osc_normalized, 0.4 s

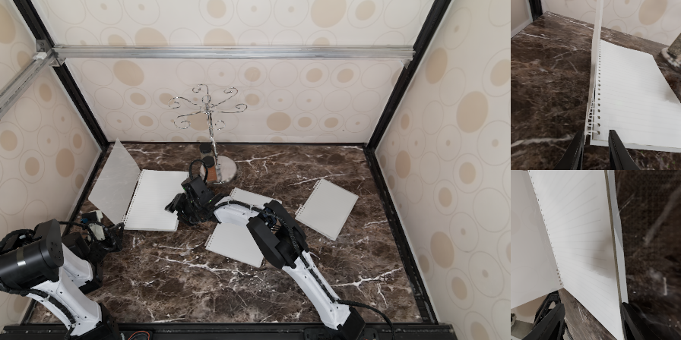R 390 205 33, 22 75 -62, -20 -59 -78, 57. L 335 383 36, 92 -12 -37, -2 -97 25, 27. Camera -124 -57 886, 64 -2 -77, -1 -100 1

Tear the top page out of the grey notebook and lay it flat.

[0.001, 0.003, 0.001, 0.007, -0.011, -0.017, 0.06, -0.002, -0.007, -0.002, 0.002, -0.003, -0.005, 0.42]
